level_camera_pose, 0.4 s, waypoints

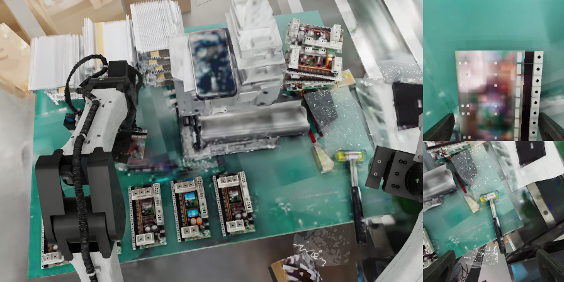R 329 563 193, 14 87 47, 96 -1 -27, 93. L -237 771 339, -31 95 1, 6 1 100, 93. Camera 802, 0 91 41, 100 0 0
R582641298514587547596499473093 L441693335469595501506501600093

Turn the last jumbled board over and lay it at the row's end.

R582641299513588547596501473094 L440693335468595501506501600056
